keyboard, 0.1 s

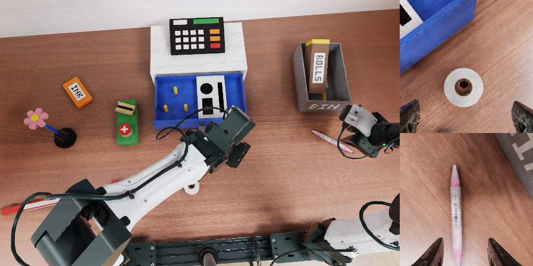R 420 710 237, -25 92 29, 55 -11 83, 35. L 76 689 210, 27 89 37, 82 -1 -58, 70. Camera 786, 0 95 32, 100 0 0

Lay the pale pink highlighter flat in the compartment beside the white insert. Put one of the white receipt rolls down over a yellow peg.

R> a2 f6 k1 j1 x2 L> f7 w3
